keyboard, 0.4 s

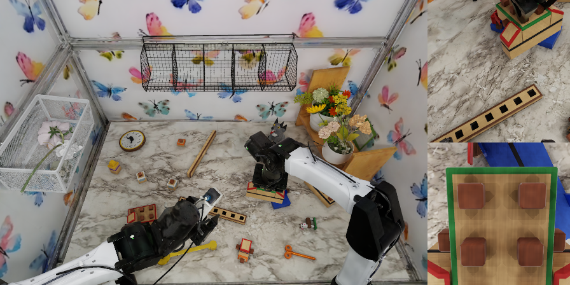R 180 738 442, 7 97 23, 97 -1 -26, 45. L -13 648 311, 53 53 66, 70 17 -69, 54. Camera 867, 0 76 65, 100 0 0

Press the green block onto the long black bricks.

R> d72 r4 s3 i1 e18 j1 x16
